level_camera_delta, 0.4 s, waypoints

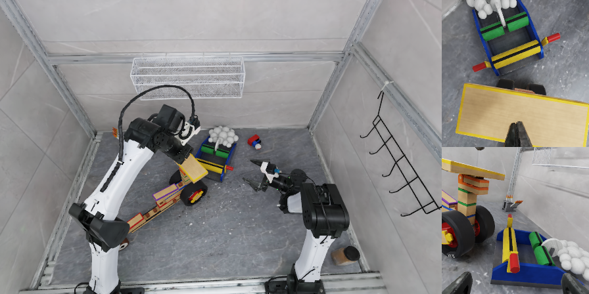R 129 762 475, -91 -3 41, 41 -22 89, 79. L -110 642 466, 29 88 38, 78 1 -63, 0. Camera 912, 2 79 61, 100 -2 0

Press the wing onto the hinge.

R501499504499502501501 L499507499497499502500
